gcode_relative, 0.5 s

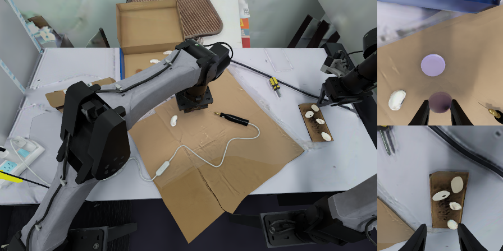R 336 -465 91, 1 0 -100, 0 -100 0, 42. L 372 -43 40, 14 1 -99, 20 -98 1, 28. Camera 61 7 564, 42 -6 -90, -7 -100 3

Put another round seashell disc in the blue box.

T1 G91 G1 X0.0 Y0.0 Z0.0 A0.0 B0.0 C0.0 S41.2
T2 G91 G1 X0.6 Y0.0 Z20.1 A-0.7 B-0.7 C0.0 S25.3
